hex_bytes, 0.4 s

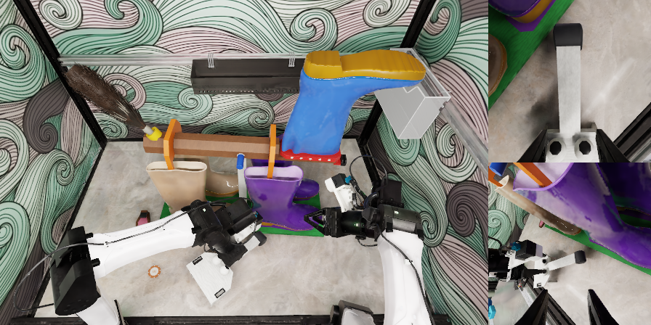R 169 649 352, -73 54 42, 68 62 39, 40. L -41 763 315, 20 97 16, 61 1 -80, 48. Camera 888, -1 77 64, 100 1 0

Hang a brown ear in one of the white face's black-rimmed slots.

88BA557D1594890AB28938008008008008008007A9
